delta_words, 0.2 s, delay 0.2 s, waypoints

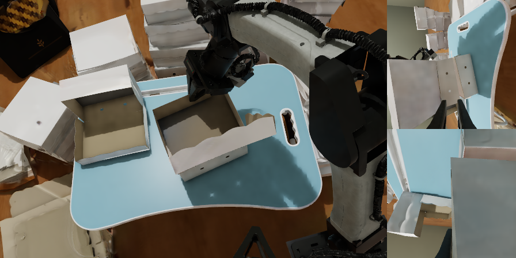R -71 567 355, -50 85 -17, 39 5 -92, 2. L 34 524 58, 13 40 91, -4 92 -40, 14. Camera 697, -11 89 44, 99 13 0

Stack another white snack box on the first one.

R right 1 down 6 near 1 tipright 1 close 2 L left 1 down 1 away 3 tipaway 0 close 1
